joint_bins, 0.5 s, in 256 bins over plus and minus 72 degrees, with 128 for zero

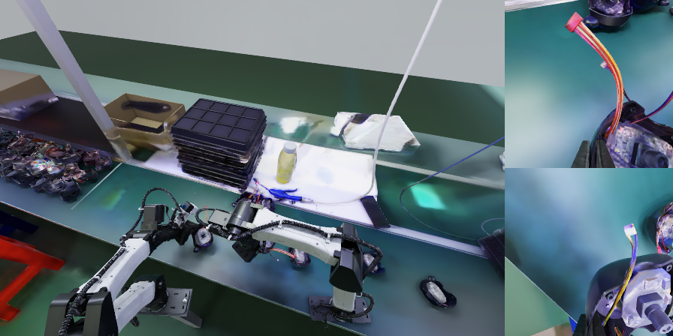R joints 71 108 102 -91 11 25, 136 -14 165, 16 -16 -97, 71 -67 22, 3. L joints 5 57 23 -20 38 29, 242 225 82, 51 -58 -64, -65 -74 15, 6. Camera -118 -3 831, 68 1 -73, 4 -100 2

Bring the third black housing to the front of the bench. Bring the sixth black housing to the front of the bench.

135 131 107 151 128 131 0 128 131 124 135 128 129 0
